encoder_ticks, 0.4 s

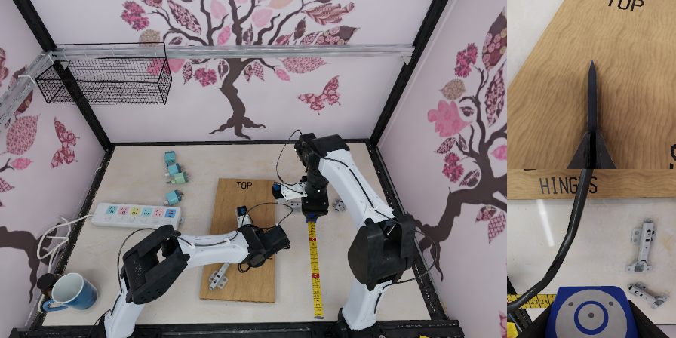R joints 15 103 100 -89 0 -70, 307 -219 178, -4 -1 -100, 100 -8 -4, 64. L joints -63 122 82 -39 -44 -73, 300 -20 34, 69 20 -70, 26 -97 -2, 8. Camera -118 -52 883, 63 0 -77, -2 -100 -1
2219,3221,3189,1033,2046,1253,64,1335,3436,2985,1609,1547,1222,8

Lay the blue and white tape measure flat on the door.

2221,3220,3187,1031,2045,1253,23,1336,3418,2973,1619,1536,1219,30
